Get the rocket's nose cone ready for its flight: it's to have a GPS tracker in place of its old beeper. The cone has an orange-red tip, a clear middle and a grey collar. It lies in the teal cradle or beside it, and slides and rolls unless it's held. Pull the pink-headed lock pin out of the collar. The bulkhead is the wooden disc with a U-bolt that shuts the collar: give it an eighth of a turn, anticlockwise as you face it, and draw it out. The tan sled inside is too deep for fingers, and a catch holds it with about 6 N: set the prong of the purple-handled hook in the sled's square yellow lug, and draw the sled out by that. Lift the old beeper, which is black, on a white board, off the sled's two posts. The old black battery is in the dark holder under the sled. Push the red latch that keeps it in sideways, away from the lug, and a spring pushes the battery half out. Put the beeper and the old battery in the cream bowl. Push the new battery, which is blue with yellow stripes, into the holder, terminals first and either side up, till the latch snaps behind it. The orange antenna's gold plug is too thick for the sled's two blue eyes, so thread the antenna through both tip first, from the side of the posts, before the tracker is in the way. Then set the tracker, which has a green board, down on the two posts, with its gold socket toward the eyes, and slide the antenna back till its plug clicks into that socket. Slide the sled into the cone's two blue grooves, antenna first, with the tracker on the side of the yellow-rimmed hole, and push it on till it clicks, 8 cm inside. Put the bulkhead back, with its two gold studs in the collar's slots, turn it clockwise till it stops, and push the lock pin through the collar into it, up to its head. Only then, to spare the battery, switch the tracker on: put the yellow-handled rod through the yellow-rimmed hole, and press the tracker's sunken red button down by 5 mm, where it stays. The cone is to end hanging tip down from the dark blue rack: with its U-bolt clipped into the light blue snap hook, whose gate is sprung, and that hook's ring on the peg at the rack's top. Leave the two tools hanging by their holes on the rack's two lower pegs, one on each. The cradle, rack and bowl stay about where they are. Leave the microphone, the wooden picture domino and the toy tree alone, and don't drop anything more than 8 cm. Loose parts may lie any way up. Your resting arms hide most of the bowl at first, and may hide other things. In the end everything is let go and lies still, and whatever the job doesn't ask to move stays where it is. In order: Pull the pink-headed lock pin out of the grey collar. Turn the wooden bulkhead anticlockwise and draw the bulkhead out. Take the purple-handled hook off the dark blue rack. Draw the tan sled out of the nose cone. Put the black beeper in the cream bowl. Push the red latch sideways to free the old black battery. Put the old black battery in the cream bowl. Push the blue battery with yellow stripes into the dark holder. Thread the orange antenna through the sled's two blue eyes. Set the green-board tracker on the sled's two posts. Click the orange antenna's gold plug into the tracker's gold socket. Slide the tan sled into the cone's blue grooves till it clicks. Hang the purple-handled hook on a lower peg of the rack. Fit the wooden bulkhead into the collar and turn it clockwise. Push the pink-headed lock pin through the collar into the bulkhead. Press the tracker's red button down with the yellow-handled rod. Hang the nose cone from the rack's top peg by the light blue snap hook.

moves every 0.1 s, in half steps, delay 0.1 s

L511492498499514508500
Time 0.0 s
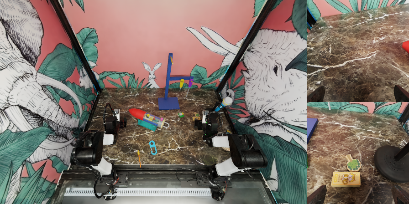C552 R596710373507546588599490497093 L436710377495546589599514498093

L524482498499530517500
L537474497498544523500
L541462499501550526500
L541462499502552527500
L543468495501554528500
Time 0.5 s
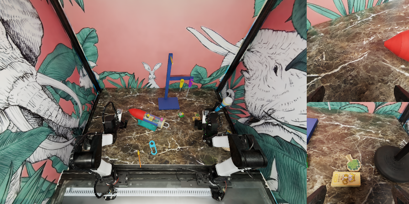C552 R596710373507546588599490497093 L441706377507547588595523480093

L543476489499554530500
L545476488499554530500
L544474486499554530500
L544474486498554528500
L547474484498556528500
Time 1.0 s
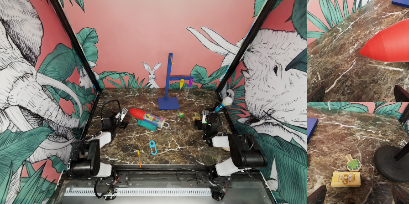C552 R596710373507546588599490497093 L448701376525550583580538453093

L550478481498556528500
L550482478497556527500
L549482477497556527500
L549484477495556525500
L550488475495556525500
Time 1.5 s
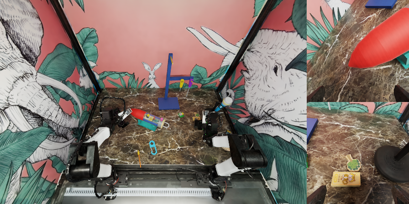C552 R596710373507546588599490497093 L455697375539556573555549433093

L552490474492558525500
L552494471492558525500
L550496470490556525500
L548496467490556525500
L547496465490556525500
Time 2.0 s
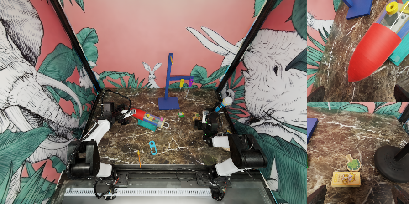C552 R596710373507546588599490497093 L462692375549563560523557421093

L545496466490554525500
L542500463489552528500
L538500465488552529500
L535502464488550529500
L532504467488548529500
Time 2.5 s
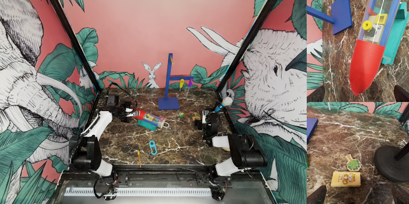C552 R596710373507546588599490497093 L470687373553573544488558419093

L532516473488540523500
L530526477489530518500
L520530480489520512500
L515528484491512508500
L513522491494506502500
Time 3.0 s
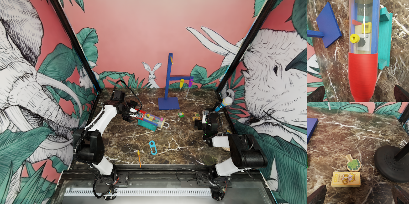C552 R596710373507546588599490497093 L475689372551580532465553423093

L515518493494504500500
L517520496496504498500
L517526496493502498500
L517528496493502498500
L512526492492500497500
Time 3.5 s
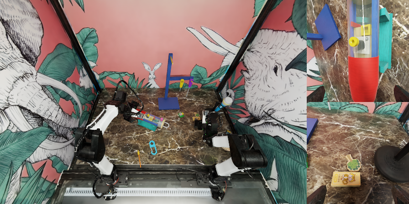C552 R596710373507546588599490497093 L477691372551580531463554424093

L508522491492500497500
L506518489493500498500
L505516488492500499500
L505516488490500498500
L505516488490500498500
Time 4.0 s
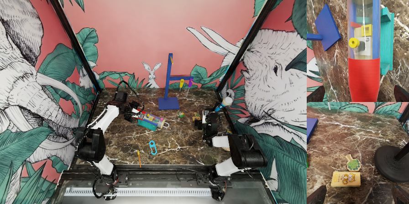C552 R596710373507546588599490497093 L478692373552580532463554424093

L505516488492500499500
L505512488493500498500
L505506490
L502502493
hold
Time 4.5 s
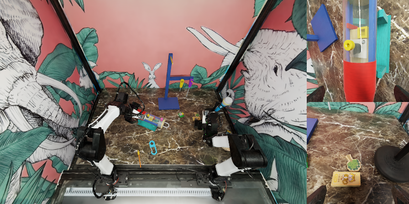C552 R596710373507546588599490497093 L478694372552580529464552422093

hold
hold
hold
hold
hold
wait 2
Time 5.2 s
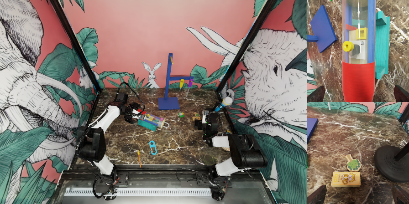C552 R596710373507546588599490497093 L479694371552580528464551422093

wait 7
L513518510
L527536519498502501500
L526534517
L528544523
L524540527
L524536527503498503500
L521538527
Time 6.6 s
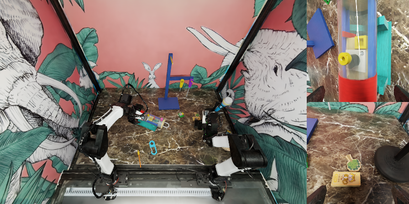C552 R596710373507546588599490497093 L484700372554580525463550422093

L517536525
L512530526503498503500
L507524523
L505522522
L507520520504498505500
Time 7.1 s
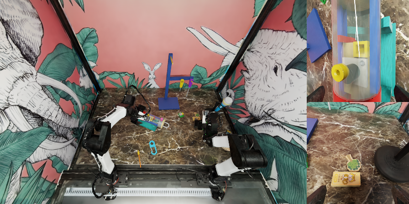C552 R596710373507546588599490497093 L487704373554581524462549421093

L510522521504498505500
L509520519504498505500
L506520519504498505500
L504520517
L503518516
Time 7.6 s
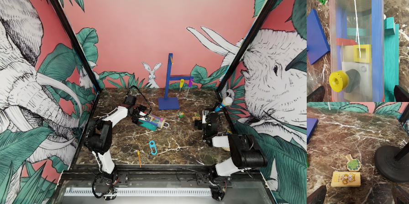C552 R596710373507546588599490497093 L489706374554581524462549422093

L502518514
L499518514
L498518513
L498514510
L498506507
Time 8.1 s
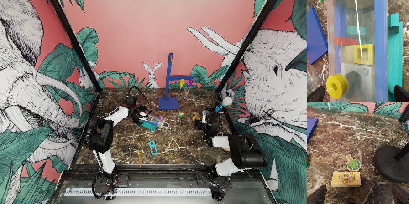C552 R596710373507546588599490497093 L489708375553581525462549422093

L500500506
hold
hold
hold
hold
L500498500499500498460
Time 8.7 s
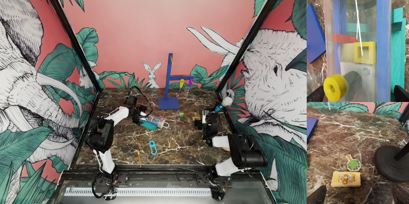C552 R596710373507546588599490497093 L489709376552582526462549422093

L500498500499500498460
L500498500499500498460
L500498500499500498460
L500498500499500498460
L500498500499500498460
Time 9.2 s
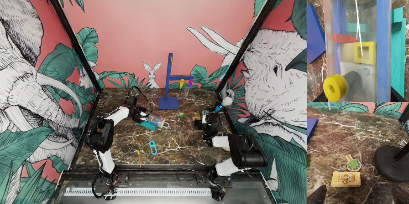C552 R596710373507546588599490497093 L489709376552582526462549422071

hold
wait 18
L503468497
L502438496
R499502498 L500410494
L501410502506500498490
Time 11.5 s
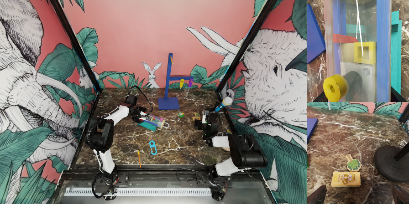C552 R596710373507546588599490497093 L489707375551583522461545420071

R492494499498500507500 L504392507513500494490
R483486499496500511500 L505376509519500491490
R483482499498502513500 L505376509522500492490
R462462496497500524500 L510392515532500485490
R442450492493500535500 L513416515538500480490
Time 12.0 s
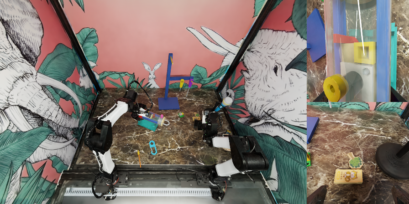C552 R595710372506549587600493497093 L489697375550584521461544419071

R429440485487502546500 L513434515541500480490
R424442479482504550500 L514442519544500481490
R446472478479506540500 L515436527542500482490
R448484471473508539500 L517426535548500479490
R446482468469508540500 L519418537553500478490
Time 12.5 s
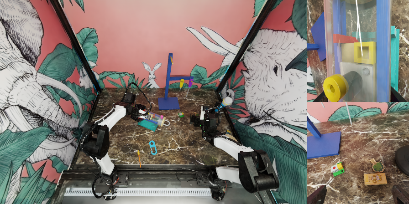C552 R582698371494551586599517497093 L489697373554579528464552423071

R452476475476506534500 L517420532548500479490
R448460476479510537500 L517418532548500479490
R444460472475512538500 L519416537553500478490
R452468475476510531500 L516416534550500481490
R449464475475512532460 L516414534551500480490
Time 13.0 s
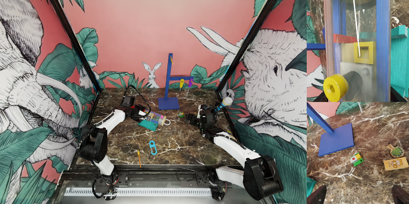C552 R571693367484561578593536491093 L490696374558573538468563429071

R445466470469514535460 L519408537555500479490
R454476474474512528463 L516410534553500478490
R449468475472512529484 L516408534554500480490
R450472469467516529491 L516404537557498477490
R454474474471514525500 L514402535554498480490
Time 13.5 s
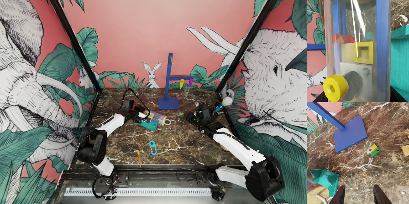C552 R561685363476567570584551480040 L491697375561565545471571436071

R447466472470514526500 L513400536555498479490
R448468468465518527500 L513396539560496477490
R455472473469516522500 L513396536558496479490
R450466469467516523500 L510400536558496479490
R448466468464518523500 L510400539561496479490
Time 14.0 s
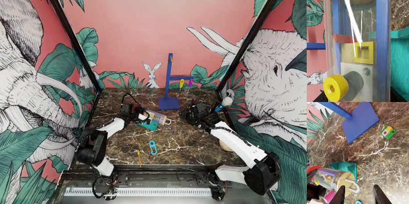C552 R549677360469573562573560466039 L491697376563557553476579444071

R453472470468516517500 L510400539558496482490
R450468467466518519500 L509400538560494480490
R450468464462522517500 L507400539561492479490
R457470468466520516500 L507404536557492480490
R454470468465520514500 L506408534557492480490
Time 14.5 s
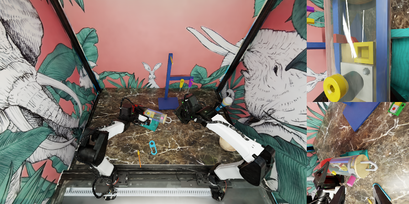C552 R537668357464578552561561450039 L492695378566545560480588456071

R460476466464522513500 L506406534557492480490
R460476469465520509500 L506406532557492480490
R463490476470518508500 L506404529555492481490
R473504484476514505500 L505402527551492482490
R480512489481512503500 L502400524548492482490
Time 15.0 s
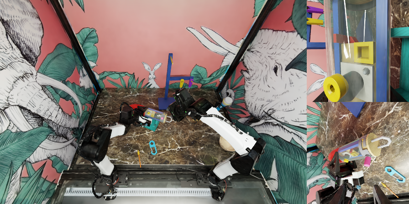C552 R527662354461582543550558435039 L493695379567535565485593466071

R486518496487508500500 L500402524545492485490
R492516499494506500500 L499408520541492486490
R495514504 L499414520536492487490
R495514507 L497418518535492488490
R494520508 L497422518532492491490
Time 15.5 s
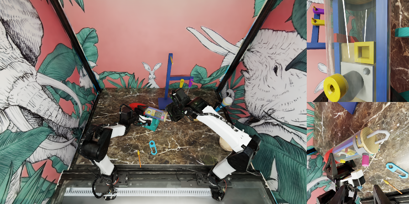C552 R525664354462583540546555430039 L493692380568529567487595472071

R495526510 L497428515530494492490
R497524508499500496500 L496434514528494492490
R498520504 L496438511525496492490
R500512503 L498446507520498493490
R501512502 L500458506517498496490
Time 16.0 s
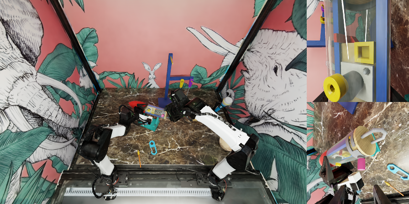C552 R524666355462583540546555430039 L493687382567522571490597479071

R501510502 L500474503510500496490
R501510502 L500492503
R501510502
R503508500 L500506500
R503506500 L500506500
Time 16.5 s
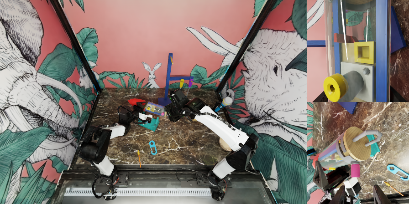C552 R524667355462584539546554430039 L493682383567516573492599486071

L500506500
L500506500
L500506500
L500506500
L500506500
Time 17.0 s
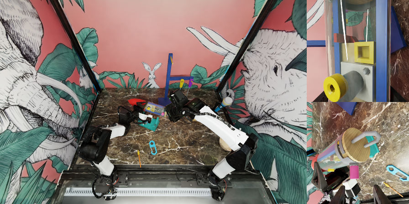C552 R524667355463584540546554430039 L493682383567516573492599486071

L500506500
L500506500
L500506500
L500506500
L502506499
L502506499
L500506500
L500506500
L500506500
L500506500
L500504500
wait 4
R493510514507500496500
R487518525512498492500
R484522530516498491500
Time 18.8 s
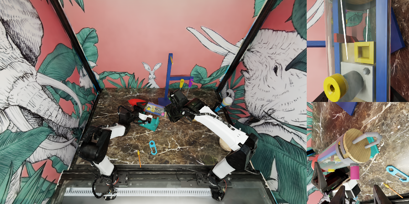C552 R524668355464584540547554430039 L493682382567516572492599485071

R482520531515498495500
R484516527511500498500
R487506522510500502500
R489504520508500503500
R489506518505500503500
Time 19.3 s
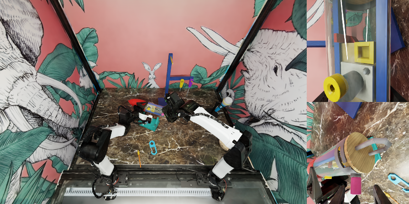C552 R522673359466583544550555433039 L493683382567516572492599485071

R489506518
R488508513501502504500
R488508508500502506500
R490504506
R491500505
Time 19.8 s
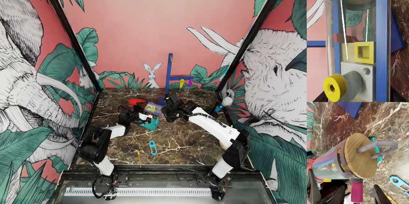C552 R520675360466583544550556434039 L493683382567516572492599485071

R491498505
R493498504
R493498504
R493498504
R494500502
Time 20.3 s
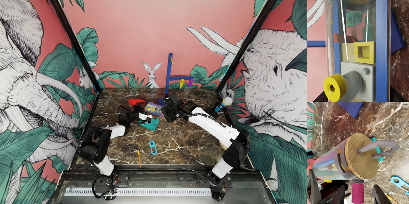C552 R520675360465583545549556434039 L493683382567516572492599485071

R496500501
hold
hold
hold
R500500500500500500461
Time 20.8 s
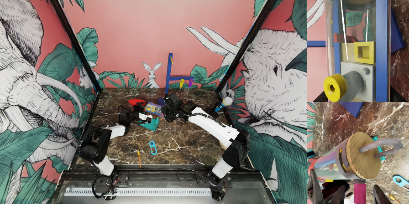C552 R519675361464582545548557434039 L493683382567516572492599485071

R500500500499500498461
R500500500499500498484
R500498500500500500487
R500496500500500500487
R500496500500500500487
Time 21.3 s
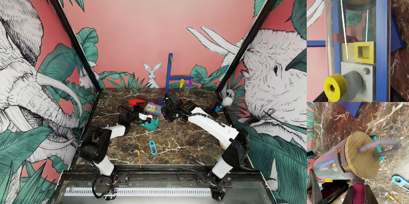C552 R519675360464582544548557433015 L493683382567517572492598484071

R500496500
R500496500
R500496500
R500496500
R500496500
R500496500
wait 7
R501486492
R501474483501502502490
R500468476
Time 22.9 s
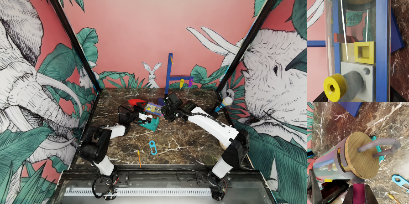C552 R519675360465583544548556433015 L493683382567516572492599485071

R496464471
R491456462 L497504503
R488448455 L497504503
R488446449 L497504503
R491450447
